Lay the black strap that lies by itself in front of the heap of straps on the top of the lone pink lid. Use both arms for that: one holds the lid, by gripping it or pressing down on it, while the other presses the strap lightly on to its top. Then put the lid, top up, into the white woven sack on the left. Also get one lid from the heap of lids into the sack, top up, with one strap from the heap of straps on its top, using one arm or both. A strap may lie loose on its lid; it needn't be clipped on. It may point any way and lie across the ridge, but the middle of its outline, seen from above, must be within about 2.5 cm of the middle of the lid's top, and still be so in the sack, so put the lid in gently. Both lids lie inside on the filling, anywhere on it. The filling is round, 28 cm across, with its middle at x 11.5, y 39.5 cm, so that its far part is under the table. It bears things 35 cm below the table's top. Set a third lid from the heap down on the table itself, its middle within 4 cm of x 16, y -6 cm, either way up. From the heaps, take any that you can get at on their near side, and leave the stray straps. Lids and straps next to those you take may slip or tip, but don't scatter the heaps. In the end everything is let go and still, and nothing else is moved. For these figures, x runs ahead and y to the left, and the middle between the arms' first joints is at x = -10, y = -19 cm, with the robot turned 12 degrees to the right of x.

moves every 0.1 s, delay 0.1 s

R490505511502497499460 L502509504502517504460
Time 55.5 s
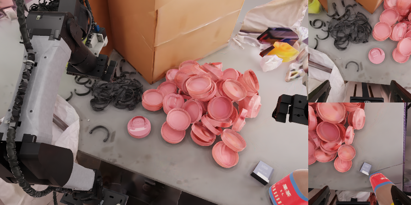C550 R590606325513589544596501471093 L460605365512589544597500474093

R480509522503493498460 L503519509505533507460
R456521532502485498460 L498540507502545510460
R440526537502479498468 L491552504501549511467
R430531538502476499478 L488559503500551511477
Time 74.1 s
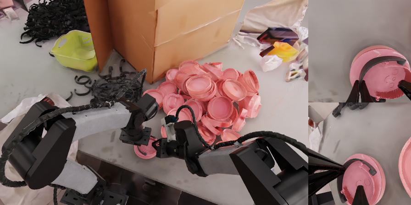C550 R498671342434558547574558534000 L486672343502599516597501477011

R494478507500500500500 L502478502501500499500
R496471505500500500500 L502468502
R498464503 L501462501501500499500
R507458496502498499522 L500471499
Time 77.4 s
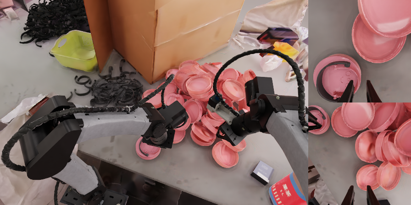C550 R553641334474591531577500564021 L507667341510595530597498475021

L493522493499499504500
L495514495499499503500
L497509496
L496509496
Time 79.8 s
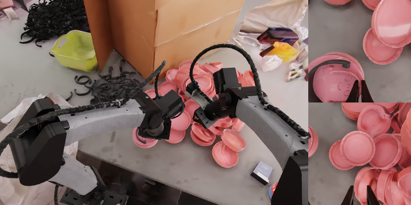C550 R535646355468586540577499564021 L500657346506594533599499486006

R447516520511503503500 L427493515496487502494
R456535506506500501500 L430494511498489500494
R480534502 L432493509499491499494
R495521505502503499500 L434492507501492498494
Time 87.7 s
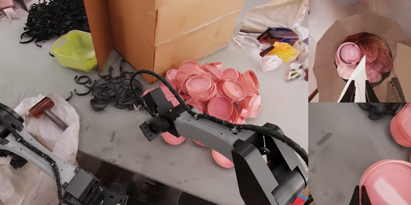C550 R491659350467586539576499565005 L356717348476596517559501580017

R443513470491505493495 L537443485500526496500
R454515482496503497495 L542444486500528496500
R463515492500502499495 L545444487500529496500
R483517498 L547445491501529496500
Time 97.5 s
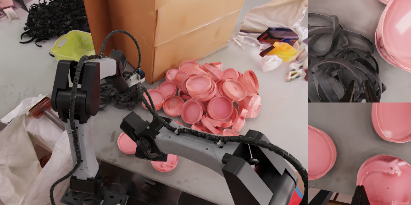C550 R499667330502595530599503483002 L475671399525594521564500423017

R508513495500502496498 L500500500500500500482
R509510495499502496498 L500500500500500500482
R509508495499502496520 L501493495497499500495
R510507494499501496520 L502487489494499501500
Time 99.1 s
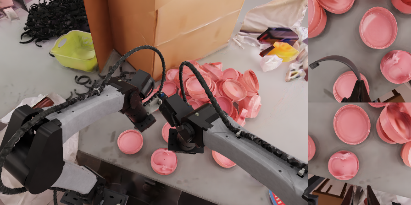C550 R526647327501596529600501491021 L497655348527595518560498420002

R574489473493482497500 L537504448503489499498
R571492472493481498500 L539503453504490498498
R572494473494488499500 L533510461504495498498
R575493476496496500500 L528518466504499499498
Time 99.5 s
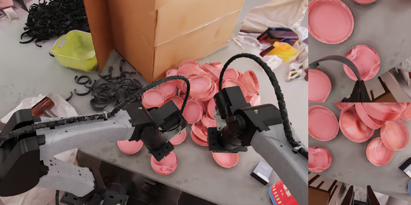C550 R552641323501596528600500497021 L510657324526595516557498418002

R547497480496496500500 L516516485504498499498
R516499484497493501500 L509507499504496498498
R493499490498489502500 L506497510505494496498
R492499491498493502500 L505495512505495497498
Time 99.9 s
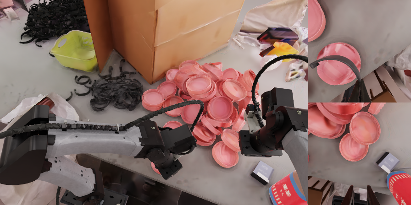C550 R570640319503597526600499494021 L514663315525596514554498416002

R493499492498496501500 L503495511504496498498
R494499492498497501500 L502496510504496498498
R495498493 L502496509504497498498
R498498495 L502496507503497499498
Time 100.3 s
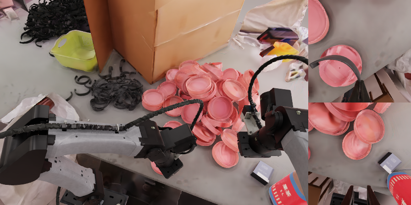C550 R568640318501597524600500499021 L515662316526595517556499417002

R499499497 L501497505
L501498502
L501498501
L502498500
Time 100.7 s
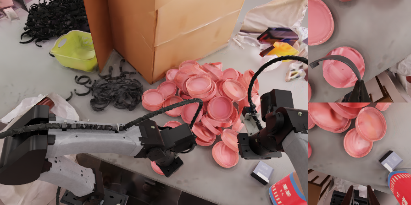C550 R568640317500597524600500500021 L515662318526595520557501418002

L502498500
L502498500
L502498500
hold
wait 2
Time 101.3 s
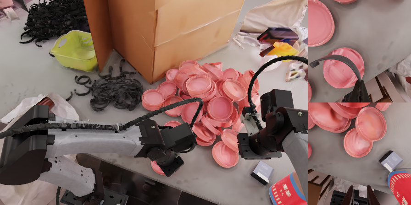C550 R568640317500597523600500500021 L515662318527594520558501418002

hold
L502504501500502498498
L504507503500503497498
L500515504500502497498
L495523502499501500498
L493525498
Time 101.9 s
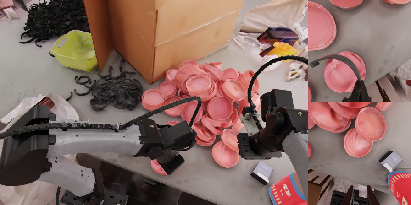C550 R568640317500597523600500500021 L516663320529593521558500419002

L495522496
L496518496499502501498
L495515495498502502498
L496511496498502502516
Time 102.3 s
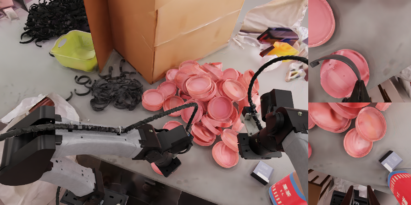C550 R568640317500597524600500500021 L514667320528594521559500419002

L496510496498502502516
L491505494497502504512
L487501492497502506500
L487491492497502506500
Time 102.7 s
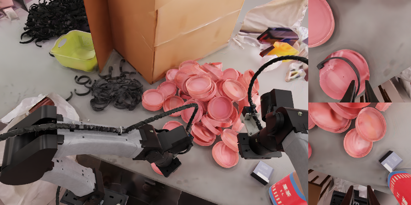C550 R568640317500597524600500500021 L514668320527594521559501419017

L490480494497502505500
L492474501499490501505
L488477507499479499505
L477489512499468500500
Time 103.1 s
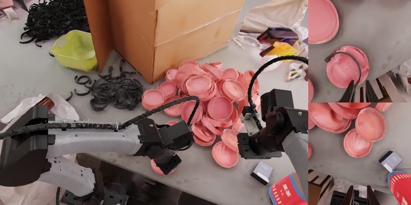C550 R568640317500597524600500500021 L513662320525595521562501421020

L470497515498461502500
L468501516498459502500
L469502516498458502500
L473506515499464502500
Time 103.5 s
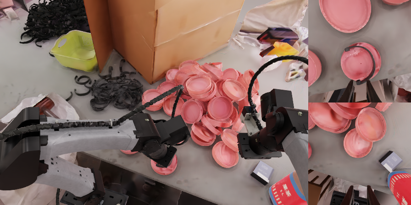C550 R568640317500597524600500500021 L507660325517595526585499448021

L476510514499469502500
L483510509500480502500
L487510504500488503500
L490508500500495504500
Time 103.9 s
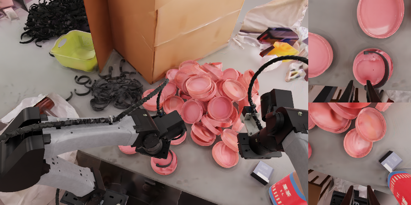C550 R568640317500597524600500500021 L502661330510595529597498474021

L491508499499497504500
L491508498499498504500
L491507498500499504500
L492507498500499504500
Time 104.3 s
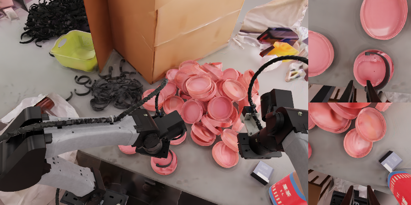C550 R568640317500597524600500500021 L502661330509595529597498477021

L494505498500500503500
L497503499
L498501499
hold
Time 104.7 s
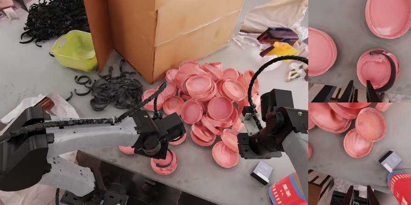C550 R568640317500597524600500500021 L500662330506595530598501478021

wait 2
L506505502501500497500
L511510505502500495500
L508517503501500496500
L506521502501500498500
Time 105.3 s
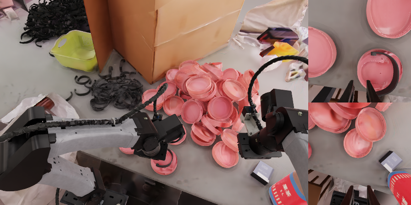C550 R568640317500597524600500500021 L500665330506595530598501478021

L502522499500500499500
L501520499499500500500
L502511501
L505504502
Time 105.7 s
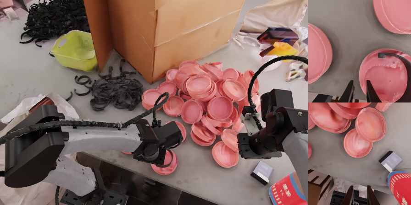C550 R568640317500597524600500500021 L499672329504596529598503478021

L506500501
L505500501
L504500500
L503500500
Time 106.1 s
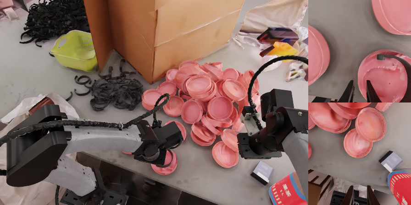C550 R568640317500597524600500500021 L499673330505595529598502478021

L502500499
hold
hold
hold
L501501499500500500479
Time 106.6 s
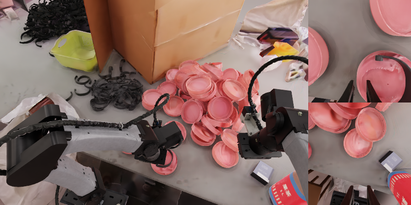C550 R568640317500597524600500500021 L500673330505595530598501478021

L501501499500500500479
L500500500500500500493
hold
hold
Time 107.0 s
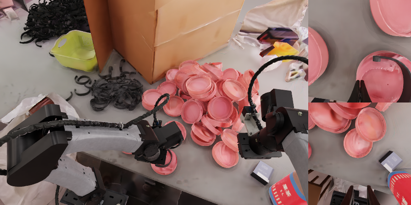C550 R568640317500597524600500500021 L500673330505595530598501479003

hold
L488487494497500506498
L476475489494500512498
L474456499496499507498
L477442512499498500498
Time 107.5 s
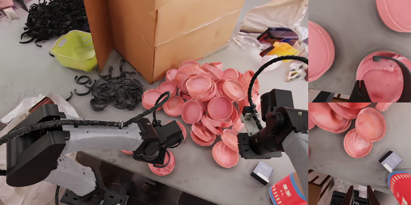C550 R568640317500597524600500500021 L497670329501596527598505479003

L464449526502493496498
L452463533502490497498
L435482529500488500498
L428491524499488501498
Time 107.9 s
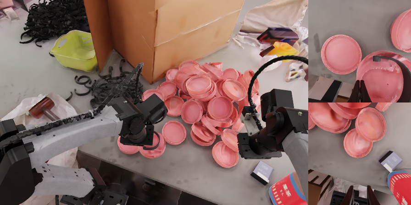C550 R568640317500597524600500500021 L485655339501595530600501494003

L425495519499489500498
L424498514500490500498
L425498511501489500498
L426498510502489500498
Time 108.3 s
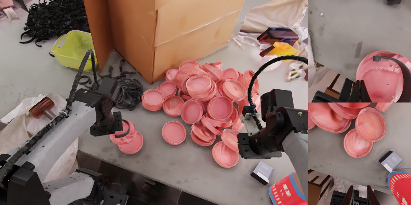C550 R568640317500597524600500500021 L458654347493596528598501520003

L426497504502488500498
L424497499503488501498
L425496488503488501498
L426493482504488502498
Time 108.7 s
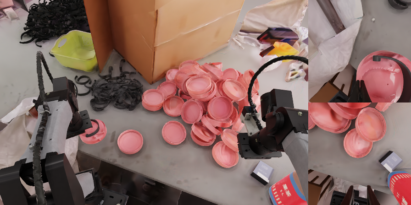C550 R568640317500597524600500500021 L431655345487596523589502546003

L425491477505487503498
L422490477506486505498
L417494479507483507498
L414499481507481509498
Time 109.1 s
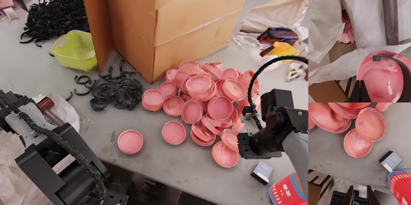C550 R568640317500597524600500500021 L406657334482597518573501568003

L412509488507482510498
L410516493507482511498
L417530501507487513498
L424540505507490515498
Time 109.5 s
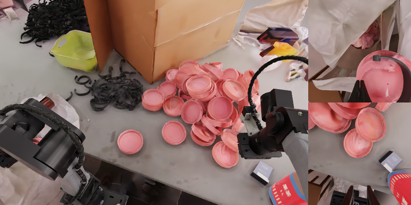C550 R568640317500597524600500500021 L383665326477596513555502583003

L442553508507494514498
L457564507506496513498
L470572505505498511498
L474572506504499511498
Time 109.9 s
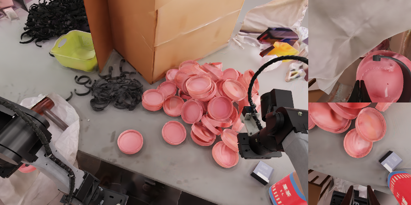C550 R568640317500597524600500500021 L371688326473595513550502587003

L474570506505499511498
L475569506505500511498
L477570505504500510498
L480571505504500508498
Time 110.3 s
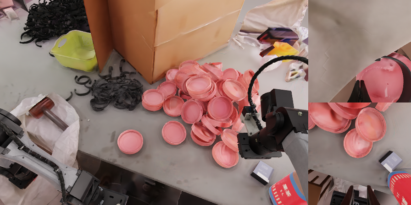C550 R568640317500597524600500500021 L372716326475596513549501587003

L480568506504500508498
L480566506503500508498
L484557505503500506498
L488550503502500504498
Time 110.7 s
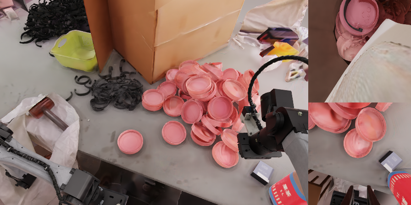C550 R568640317500597524600500500021 L373743325476596512549501587003

L490536503502500504498
L491527503502500504498
L492519502502500503498
L493516502502500503498
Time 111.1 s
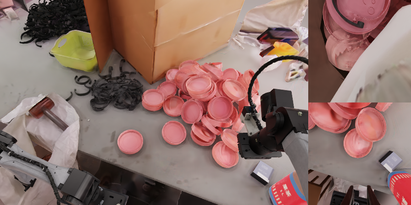C550 R568640317500597524600500500021 L373756325476596512549501587003

L494510502
L495505501
L496501501
L495501501
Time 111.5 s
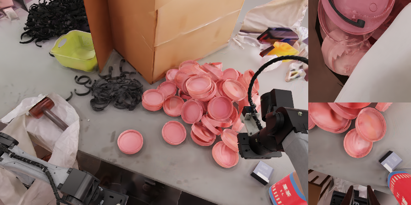C550 R568640317500597524600500500021 L372759325475596513549501587003

L496501501
L496501501
L497501501
hold
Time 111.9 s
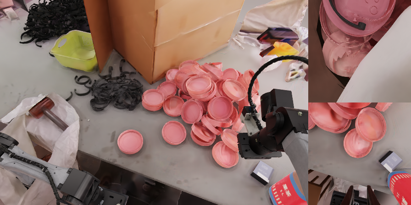C550 R568640317500597524600500500021 L371759325474596513549502587003

hold
hold
hold
hold
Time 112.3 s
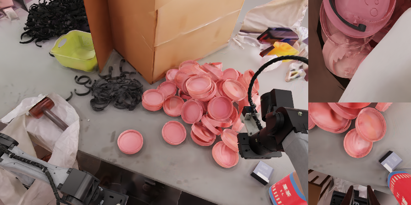C550 R568640317500597524600500500021 L371759326473595514549501587003

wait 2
L501500499500500499516
L500499499500500499516
L502493499499500499512
L504487499
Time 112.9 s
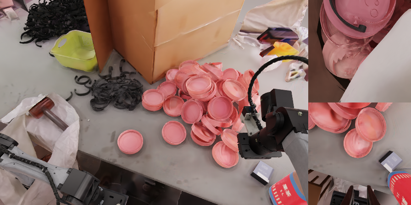C550 R568640317500597524600500500021 L371759326473595514548500588017

L506468498498500497500
L502449499498500497500
L497428502499500498500
L496420502499500498500
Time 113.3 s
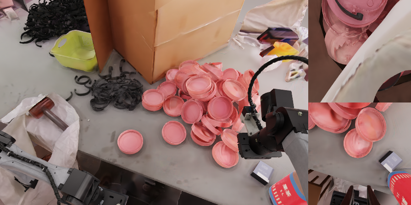C550 R568640317500597524600500500021 L375751324478597513548499588017

L503418502498499497500
L512420502497498495500
L520422503497497494522
L525423504496496493522
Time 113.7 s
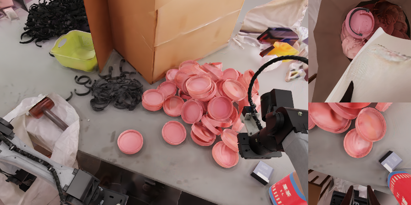C550 R568640317500597524600500500021 L372723326476596514547500588022

L528423507495496493512
L530423506495495493500
L533424504494495493500
L532423503494495494500
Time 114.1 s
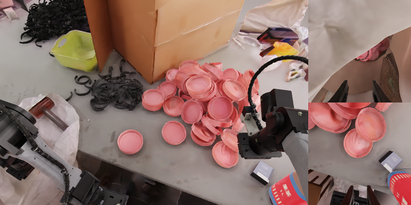C550 R568640317500597524600500500021 L376697330476596514546499589038

L532421501494495495500
L534420497495495496500
L533418496498496501500
L531417497500497506500
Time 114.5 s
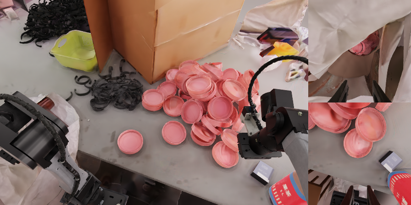C550 R568640317500597524600500500021 L381671334475596514544498590038

L523443496499497504500
L515470494498497501500
L510495491496497498500
L508501492496498498500
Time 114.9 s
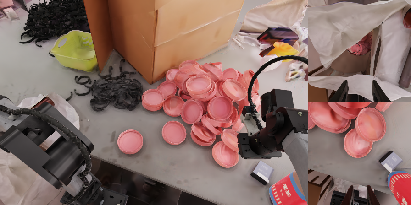C550 R568640317500597524600500500021 L387653335469594517544498590038

L504499495497498500500
L503499496497498500500
L502498497
L501497498
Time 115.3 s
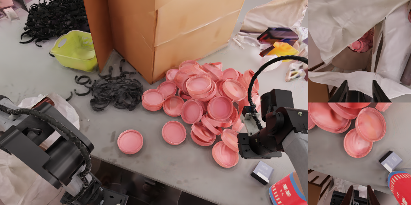C550 R568640317500597524600500500021 L388654333471595514542499591038

L500497500
L499497501
L499496502
L498496501
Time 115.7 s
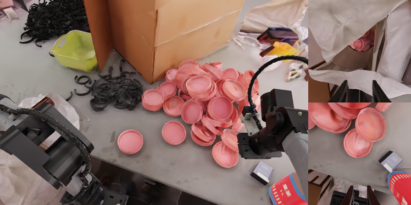C550 R568640317500597524600500500021 L388654333471595512542501591038

L499497501
L499497501
L499498501
L499499501
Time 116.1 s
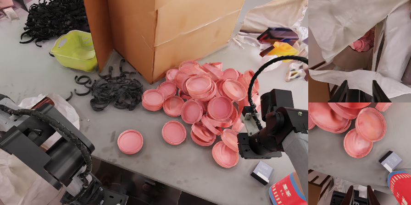C550 R568640317500597524600500500021 L388654333471595513542501591038

hold
hold
hold
hold
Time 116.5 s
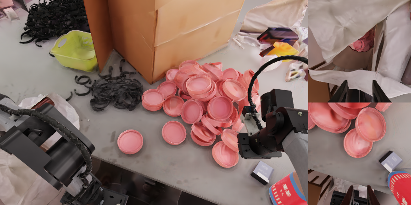C550 R568640317500597524600500500022 L388653333470595513542501591038

hold
hold
hold
hold
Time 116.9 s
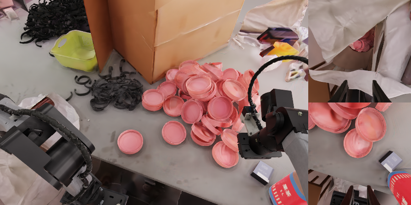C550 R568640317500597524600500500022 L388653333470595513542501591039

hold
hold
hold
hold
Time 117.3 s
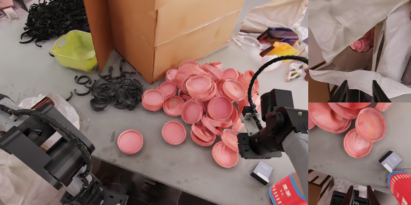C550 R568640317500597524600500500022 L388653333470595513542501591039

done
